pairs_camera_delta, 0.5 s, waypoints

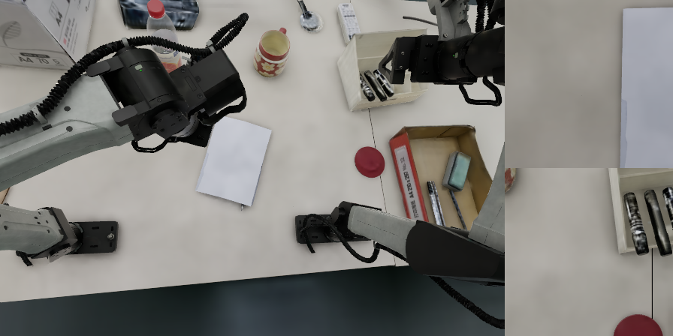R 279 -181 496, -15 -24 96, 99 -3 15, 94. L -123 -85 534, -10 -8 99, 95 28 12, 33. Camera 700, 14 -23 -96

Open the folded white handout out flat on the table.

L: position x=+130 y=+25 z=+70 rotation rx=+2.5 ry=+2.1 rz=-0.1 grip=-1
